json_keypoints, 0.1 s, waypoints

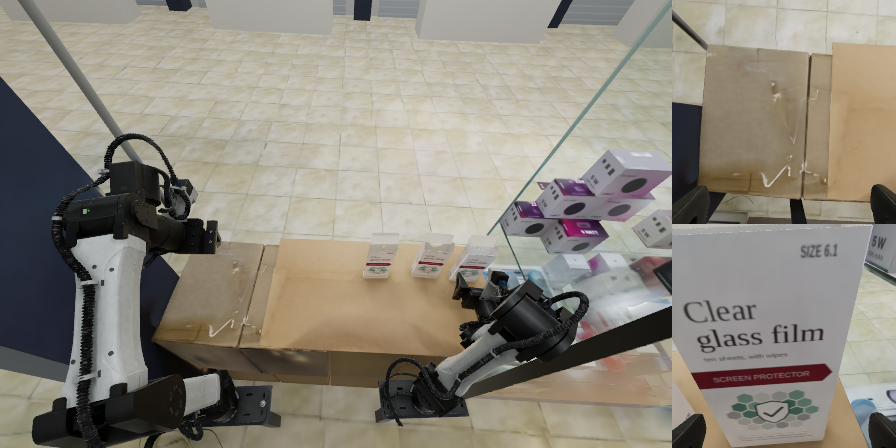R 289 -451 71, 97 -14 -18, -15 -99 -3, 94. L 281 279 305, 47 -2 -88, -3 -100 1, 94. Camera -73 -13 803, 62 -3 -78, -3 -100 1
{"right": {"points": [171.7, -433.8, 93.0, 297.1, -394.6, 73.3, 279.9, -507.2, 69.4]}, "left": {"points": [224.6, 281.5, 410.9, 278.9, 221.6, 305.5, 282.1, 335.6, 304.0]}}

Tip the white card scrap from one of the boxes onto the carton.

{"right": {"points": [170.0, -425.7, 93.6, 296.5, -389.7, 75.0, 276.6, -501.9, 71.9]}, "left": {"points": [224.5, 281.5, 410.9, 278.9, 221.6, 305.5, 282.1, 335.5, 304.1]}}
